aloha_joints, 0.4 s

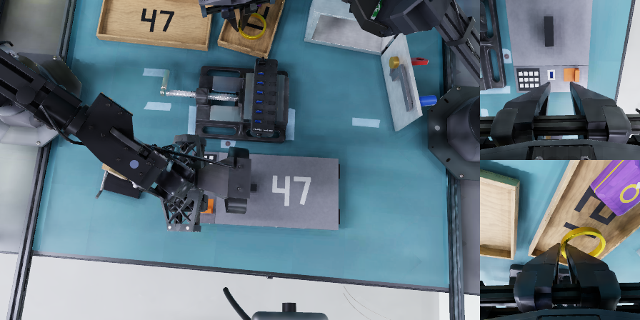R joints -25 59 -54 7 96 50, 205 44 36, -20 -10 -98, 27 -96 4, 5. L joints -27 9 16 9 52 -34, -174 79 116, 0 -26 -96, -100 -3 0, 25. Camera -250 14 790, 20 1 -98, 8 -100 1
[-0.478, 0.148, 0.273, 0.160, 0.900, -0.595, 0.36, -0.431, 1.024, -0.949, 0.129, 1.670, 0.874, 0.07]

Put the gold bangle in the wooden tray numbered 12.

[-0.478, 0.148, 0.273, 0.160, 0.900, -0.595, 0.34, -0.426, 1.058, -0.970, 0.125, 1.683, 0.873, 0.00]
